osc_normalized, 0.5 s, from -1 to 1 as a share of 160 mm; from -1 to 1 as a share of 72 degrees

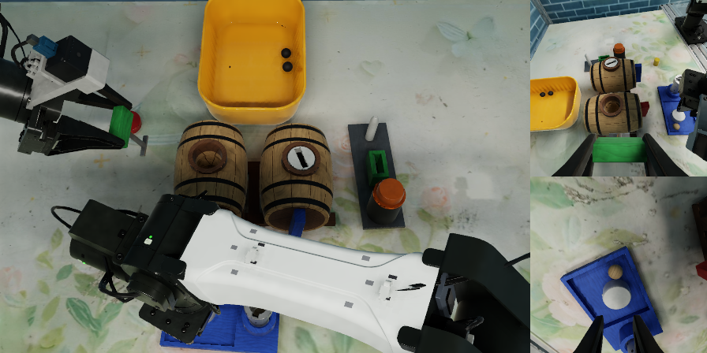R 188 92 65, 11 3 -99, 88 -46 8, 28. L 343 169 221, -1 -85 -53, -99 7 -8, 44. Camera 11 4 730, 46 0 -89, 0 -100 0

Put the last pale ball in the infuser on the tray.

[-0.001, 0.018, -0.051, 0.000, -0.004, 0.000, 0.39, 0.000, 0.000, 0.000, 0.000, 0.000, 0.000, 1.00]
